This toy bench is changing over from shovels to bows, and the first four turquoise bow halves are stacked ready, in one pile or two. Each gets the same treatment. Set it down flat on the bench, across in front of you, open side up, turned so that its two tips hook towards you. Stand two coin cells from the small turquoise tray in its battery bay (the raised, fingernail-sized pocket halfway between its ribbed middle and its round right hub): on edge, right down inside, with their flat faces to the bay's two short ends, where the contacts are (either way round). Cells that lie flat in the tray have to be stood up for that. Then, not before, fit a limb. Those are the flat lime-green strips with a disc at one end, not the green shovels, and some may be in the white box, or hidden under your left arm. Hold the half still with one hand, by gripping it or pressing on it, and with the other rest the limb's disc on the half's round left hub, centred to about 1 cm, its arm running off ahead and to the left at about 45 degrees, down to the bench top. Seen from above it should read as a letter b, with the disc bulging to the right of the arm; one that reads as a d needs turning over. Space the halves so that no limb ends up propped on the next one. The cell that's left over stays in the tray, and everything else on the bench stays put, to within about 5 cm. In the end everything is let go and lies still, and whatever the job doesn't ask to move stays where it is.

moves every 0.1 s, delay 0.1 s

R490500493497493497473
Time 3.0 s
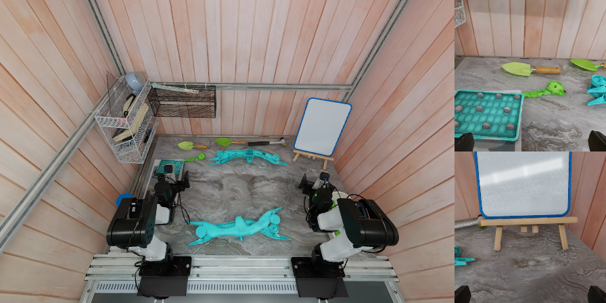C550 R613690368533516593594500466093 L446691380505518598600494496093

R481501486493487494473
R472500480490481491485
R468502480489478489500
R465510479485476488500
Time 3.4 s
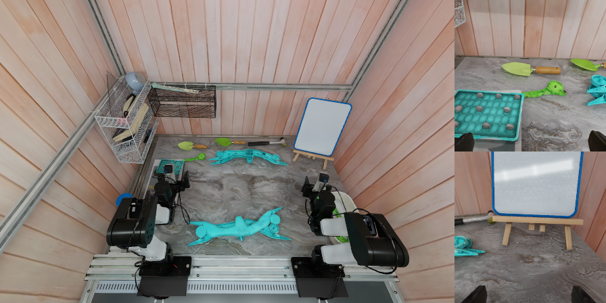C550 R608686363523516596597494478066 L446691380505518598600494496093

R463519477482476488500
R462522475480475488500
R462524474479475488500
R463526474478475487500
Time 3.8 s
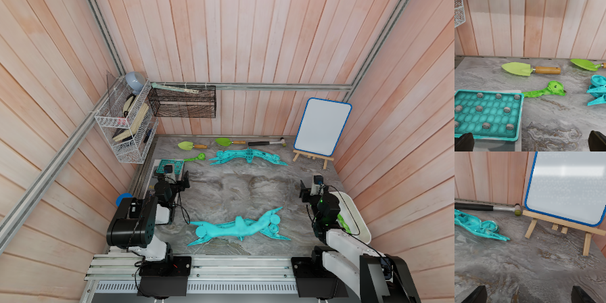C550 R598685357504525597598482500066 L446691380505518598600494496093

R463522474480475488500
R463514475482475488500
R464510475483475488500
R464507474484475488500
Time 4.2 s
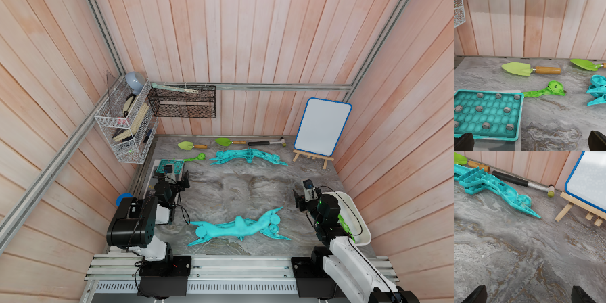C550 R588689351486541590593473526066 L446691380505518598600494496093

R466506473485475488500
R466506472485475488500
R467504472486475489500
R467502472487476489500
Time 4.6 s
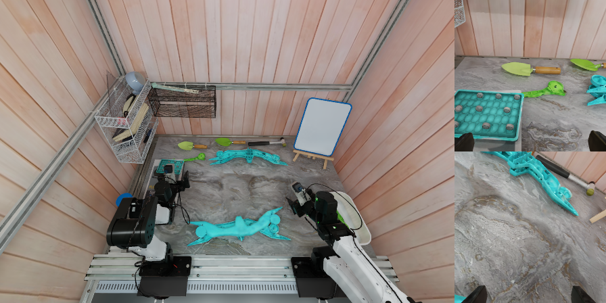C550 R578690344471555578580469551066 L446691380505518598600494496093

R469501472487476489500
R469502472487476489500
R471502472487477489500
R471501472487477489500
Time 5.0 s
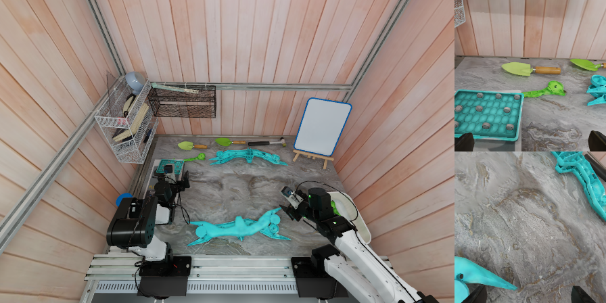C550 R568690337461568562562470572066 L446691380505518598600494496093

R471499472488477490500
R472498473488478490500
R473498472488478490500
R473498472488478490500
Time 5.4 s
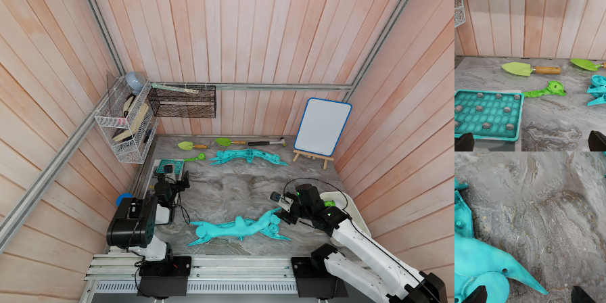C550 R558691330456579542540475588066 L446691380505518598600494496093

R474498472488478490500
R474499472488478490500
R474497472488478490500
R483497478491484493500
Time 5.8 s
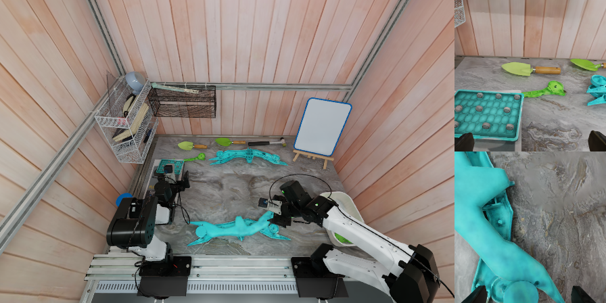C550 R549692324459588522517483597066 L446691380505518598600494496093

R485497479491485494500
R487497479491486495500
R483496479491485495500
R488496484493489497500
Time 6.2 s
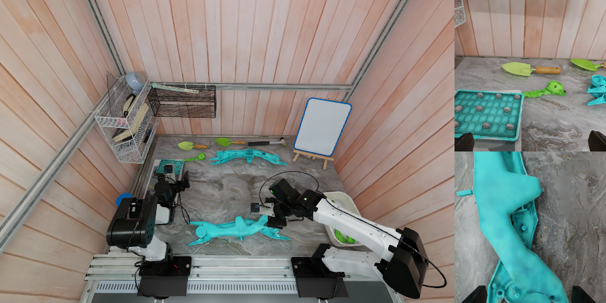C550 R543692320462592510502490599066 L446691380505518598600494496093

R491496485494491497500
R493496486494491497500
R491495486494491497500
R491495487494491497500
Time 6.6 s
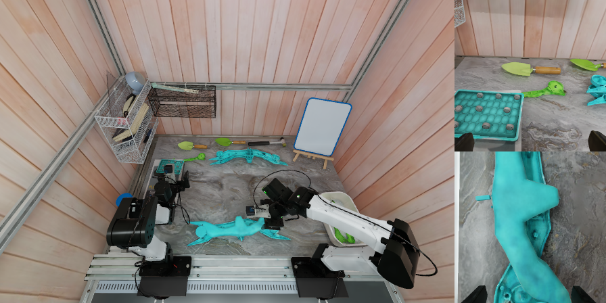C550 R541692318465593505496493600066 L446691380505518598600494496093

R492495486494492498500
R492496486494492498500
R493496486494492498500
R495496489494494498500
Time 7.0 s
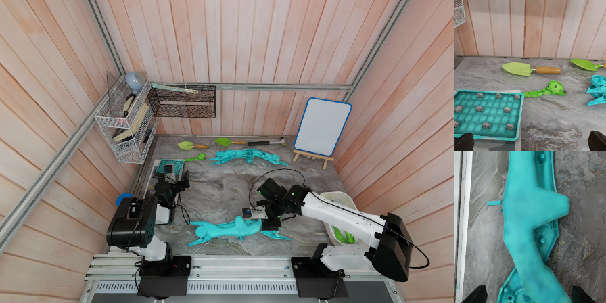C550 R538692316467594499489497599066 L446691380505518598600494496093

R497495491495496499500
R499495492496497500500
R499495492497497500500
R499495492497497500500
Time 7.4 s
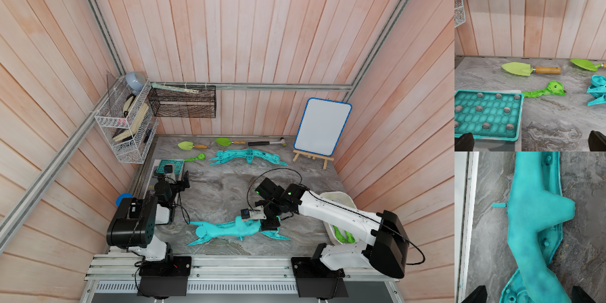C550 R538692316468595498487498599066 L446691380505518598600494496093

R499495493497497500500
R499496494497498500500
R500498496
R500500497
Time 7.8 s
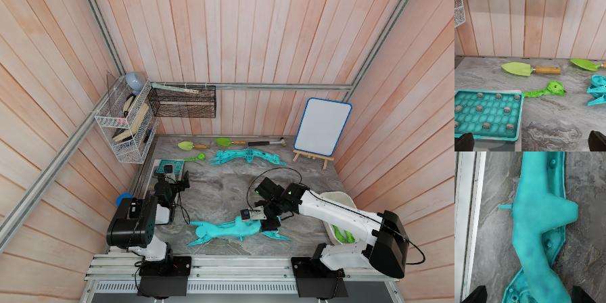C550 R537691314468595495485500599066 L446691380505518598600494496093

hold
hold
hold
hold
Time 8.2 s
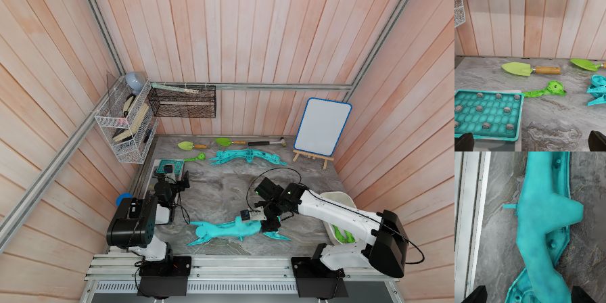C550 R537691314468595494485501599066 L446691380505518598600494496093

R496512500501500501500
R492524500502500502500
R490535499
R491539499501501502500
R491530502502502502500
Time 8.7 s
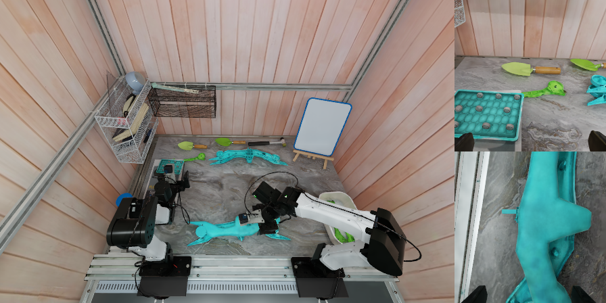C550 R535699312468595493482501598066 L446691380505518598600494496093

R490523504503503503500
R491520504503503503500
R494520503502503502500
R497520502502503501500
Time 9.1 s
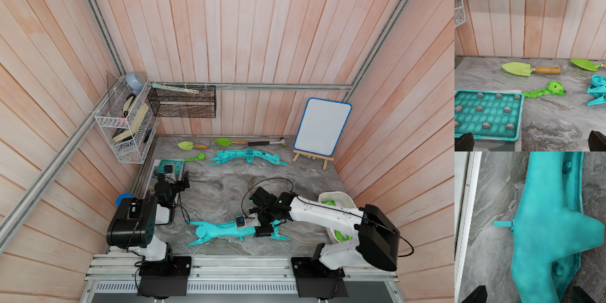C550 R532704313465594494482499598066 L446691380505518598600494496093

R498516502502503501500
R499514502
R499514502
R500515502
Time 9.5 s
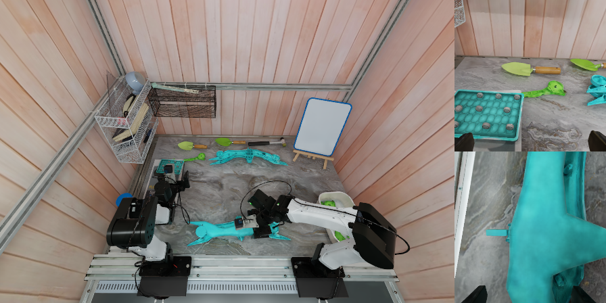C550 R531707313464593496483498598066 L446691380505518598600494496093

R501516501
R502514501
R503511501
R504509501
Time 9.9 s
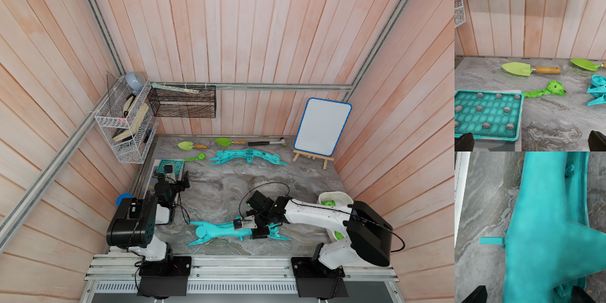C550 R529709313463593495483498598066 L446691380505518598600494496093

R505508501501502498500
R506508500501502498500
R506507500
R503504501
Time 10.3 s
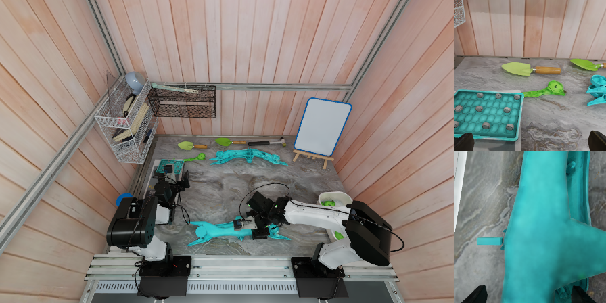C550 R530711313464593496484498599066 L446691380505518598600494496093

R501501502
hold
hold
hold
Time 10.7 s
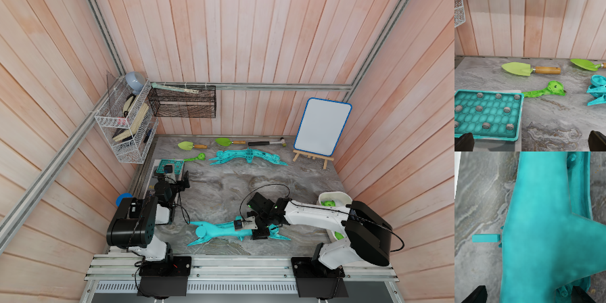C550 R531711313465593497484497599066 L446691380505518598600494496093

hold
R500500500499500500460
R500500500499500500460
R500500500500500500460
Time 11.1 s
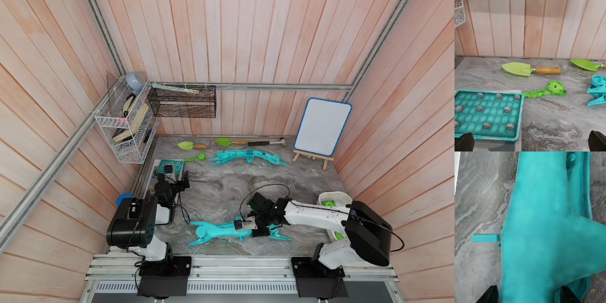C550 R531711313465593497485497599045 L446691380505518598600494496093

R500500499500500500460
R500500500499500500460
R500500500499500500460
hold
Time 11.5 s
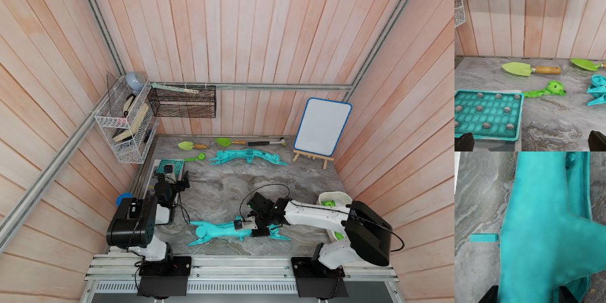C550 R531711313465593497485497599045 L446691380505518598600494496093

hold
R500485499
R500470499
R499455499
R497445501
R499457500
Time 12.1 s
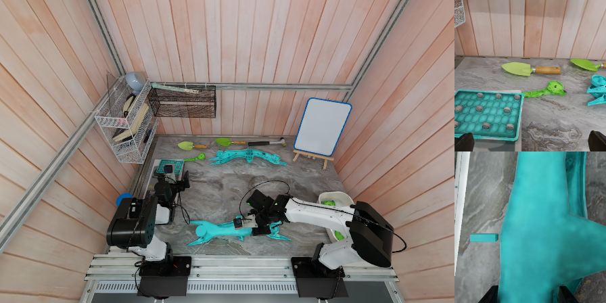C550 R530703314466594496484498599045 L446691380505518598600494496093

R498460501494504502490
R497461502487508502490
R494463502487508503490
R491461504484509504490
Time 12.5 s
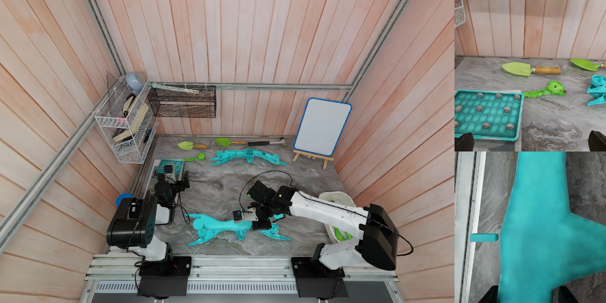C550 R528691316463593493490503599045 L446691380505518598600494496093

R493461500481510504490
R493466499483508503490
R492462500482510505490 L498490500504502506473
R491460499479511505490 L497479500509505513473
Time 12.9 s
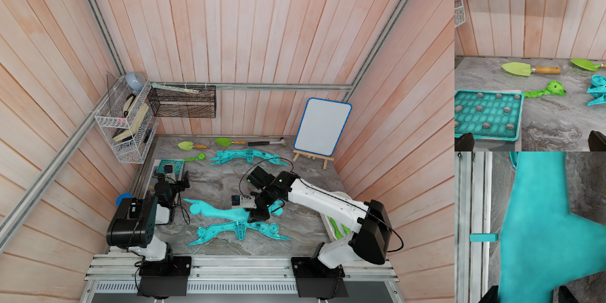C550 R526683318460590485498515599045 L446691380505518598600494495087

R488458502476513505490 L497470499513507518485
R487457504474514506490 L496461499517509522500
R487462501473514506490 L499456497519509524500
R488465500473514506490 L500456496519510525500
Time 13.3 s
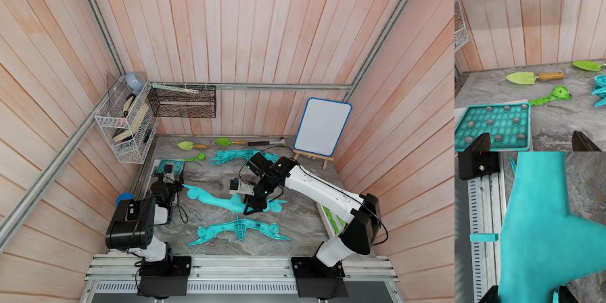C550 R522671323451583473512537592045 L443685380508509599599512491066

R487467500473514506490 L502457494519509525500
R486467501473514507490 L502458493519508526500
R486468502473515508490 L503459492519508526500
R485468503473515508490 L502460490519507527500
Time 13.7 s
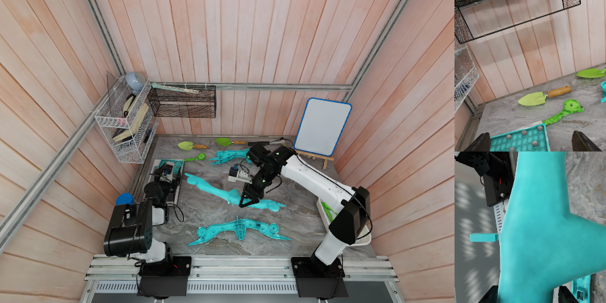C550 R518664326442573463523558578045 L442675379515496599593534487066

R485466505473515508490 L502462489519506527500
R483465506474515508490 L503462488519506527500
R484466507474515509490 L507466487518507527500
R484467507474515509490 L510468486518507526500
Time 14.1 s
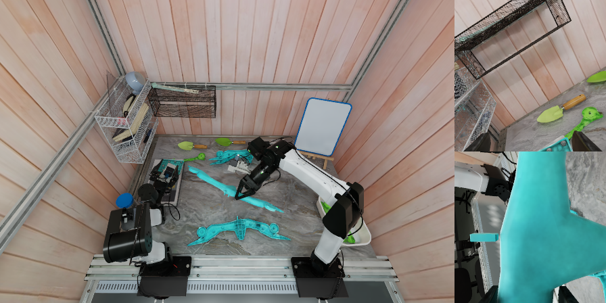C550 R515658329433560457531576558045 L441667377521485597582556490066

R483470509474515509490 L519473485516510525500
R482472511475515509490 L526477484515512524500
R481477512476515510490 L535483482513515523500
R482484513475515510490 L541490481512518522500
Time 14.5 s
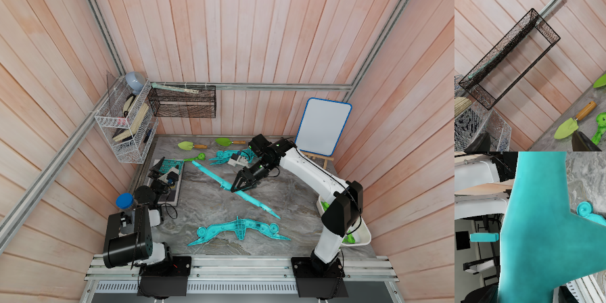C550 R511654331424548456534587536045 L446661374533479592569572492066

R484488512476515510490 L546497478510520520500
R484483513478515511490 L550500477509521519500
R484477514481515513490 L549501474510522519500
R483474515483515514490 L547500472511522518500
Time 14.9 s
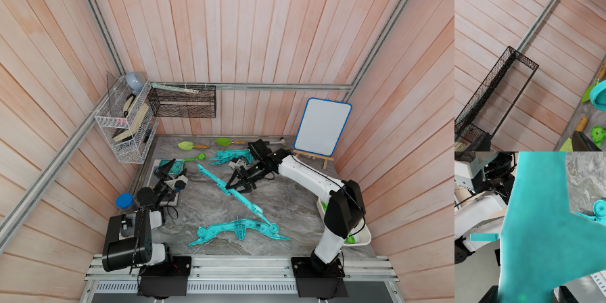C550 R507659334416534459536593503045 L459660368554478581553584488066

R488472512490510513490 L532502479508515513500
R492470509497505512490 L529503479507514512500
R495467505503502511490 L526502479507513511500
R498471500505500509490 L526502479507513510500
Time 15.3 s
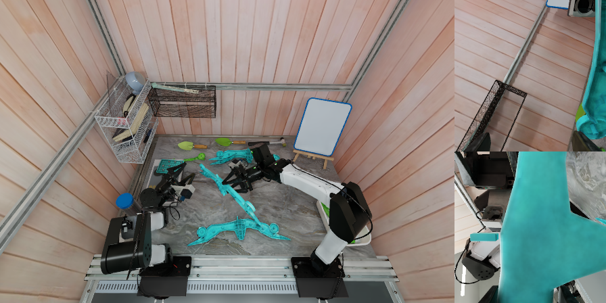C550 R503659339409523466530594484045 L470660361571479568538592489066

R501476498505499507490 L519504485504510507500
R502479497506499507490 L516506487502508506500
R502482497505498506490 L514505488502508505500
R501488498504499504490 L514505488502507505500
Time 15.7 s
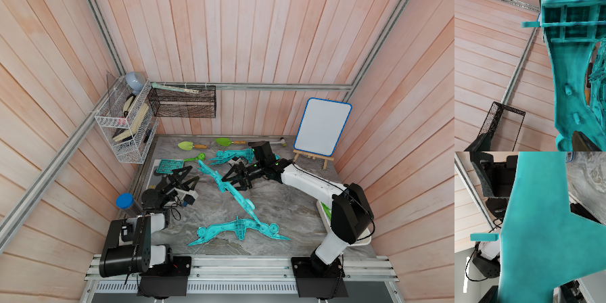C550 R503653338408519466525596487045 L475660357578481560530595491066

R500497499 L512505489501507505500
R500501501 L511505490501506504500
R500502501 L510505491500505504500
R500502501 L510506491500505503500
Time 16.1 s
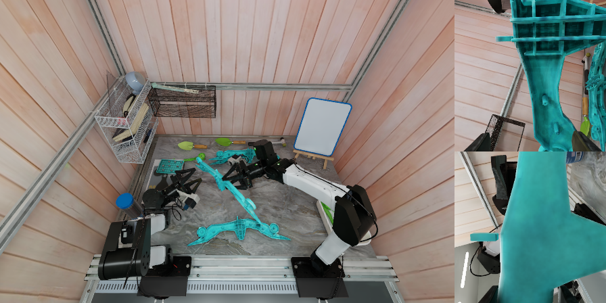C550 R503652338408518466524596488045 L478660354582482555526596493066

R500502501 L510505491500505503500
R500502501 L507505493499504502500
R500502501 L504505495499503502500
R500502501 L502504497
